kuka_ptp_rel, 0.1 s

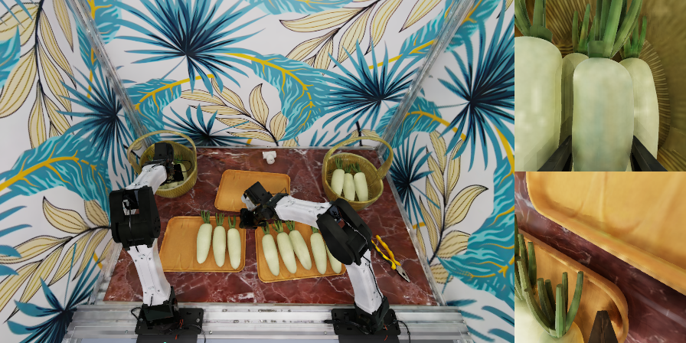R joints 44 124 85 -23 -21 37, 316 94 19, 4 57 -82, 23 -81 -55, 0. L joints 8 120 90 -28 -7 -9, 515 398 65, 49 20 -85, 33 -94 -3, 49. Camera -100 37 889, 62 0 -79, 0 -100 1

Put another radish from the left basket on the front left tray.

L: PTP_REL {A1 -0.12, A2 -0.82, A3 -2.59, A4 3.33, A5 -0.29, A6 0.28}
L: GRIP(27.6)
